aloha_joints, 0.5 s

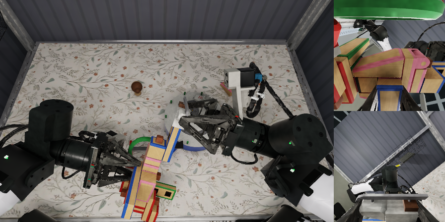R joints 35 55 34 37 -40 52, 192 -37 358, 23 95 22, 76 -3 -65, 68. L joints -27 54 40 -24 72 -94, 121 64 248, -21 -96 -20, 62 -29 73, 31. Camera 3 4 709, 49 -2 -87, -1 -100 2
[-0.463, 0.950, 0.690, -0.427, 1.254, -1.643, 0.33, 0.615, 0.954, 0.595, 0.639, -0.705, 0.914, 0.73]

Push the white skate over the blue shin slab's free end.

[-0.458, 0.944, 0.711, -0.367, 1.238, -1.637, 0.00, 0.652, 0.961, 0.543, 0.593, -0.750, 0.918, 0.28]
